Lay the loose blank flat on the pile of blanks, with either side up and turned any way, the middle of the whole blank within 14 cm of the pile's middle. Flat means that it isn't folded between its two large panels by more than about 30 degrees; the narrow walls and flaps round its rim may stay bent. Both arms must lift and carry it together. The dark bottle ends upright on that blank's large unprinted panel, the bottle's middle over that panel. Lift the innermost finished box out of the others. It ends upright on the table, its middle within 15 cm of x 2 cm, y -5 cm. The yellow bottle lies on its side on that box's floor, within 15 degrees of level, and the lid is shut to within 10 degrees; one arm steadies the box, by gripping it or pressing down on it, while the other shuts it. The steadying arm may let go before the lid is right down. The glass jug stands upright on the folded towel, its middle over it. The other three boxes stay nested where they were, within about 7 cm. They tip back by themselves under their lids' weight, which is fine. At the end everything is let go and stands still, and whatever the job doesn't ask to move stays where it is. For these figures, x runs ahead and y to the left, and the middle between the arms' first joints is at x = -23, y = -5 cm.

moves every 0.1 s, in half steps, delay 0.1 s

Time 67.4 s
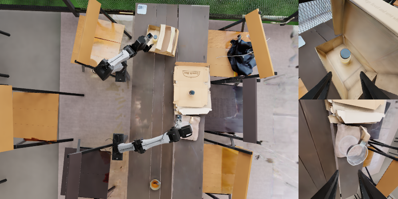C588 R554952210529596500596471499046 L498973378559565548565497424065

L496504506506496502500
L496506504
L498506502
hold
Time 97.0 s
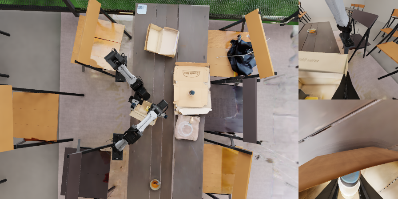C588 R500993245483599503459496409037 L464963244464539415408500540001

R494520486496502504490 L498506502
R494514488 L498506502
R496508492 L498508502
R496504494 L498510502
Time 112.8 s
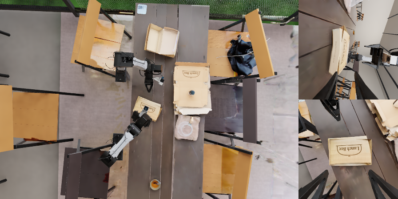C588 R486961239519589541591500459094 L496974280501527404499404473040

hold
hold
hold
hold
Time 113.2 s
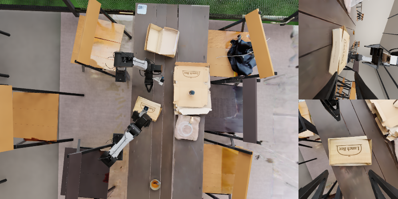C588 R486961239519589541591500459094 L496974280501527404499404473040

hold
hold
hold
hold
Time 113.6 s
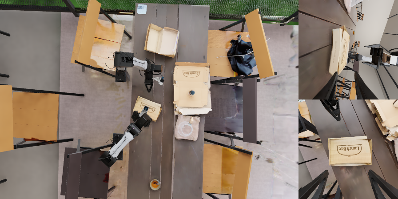C588 R486961239519589541591500459094 L496974280501527404499404473040

done
